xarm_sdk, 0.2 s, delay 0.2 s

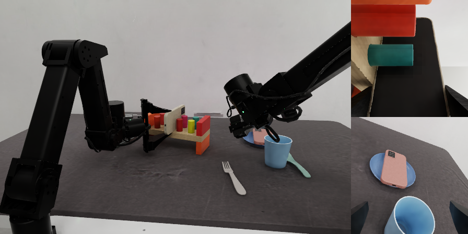R 337 -176 144, 87 -35 -34, -18 -88 43, 87. L 429 113 103, 56 -83 1, -1 1 100, 76. Camera -355 3 346, 96 10 -27, 10 -99 0
right.set_servo_cartesian([337.3, -176.3, 144.3, 128.6, -56.5, 34.5])
right.set_gripper_position(842)
left.set_servo_cartesian([428.9, 112.9, 102.7, 89.2, 0.1, 34.0])
left.set_gripper_position(731)

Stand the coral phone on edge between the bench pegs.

right.set_servo_cartesian([337.3, -176.1, 144.2, 128.6, -56.5, 34.5])
right.set_gripper_position(847)
left.set_servo_cartesian([428.9, 113.9, 102.3, 89.2, 0.0, 34.4])
left.set_gripper_position(850)
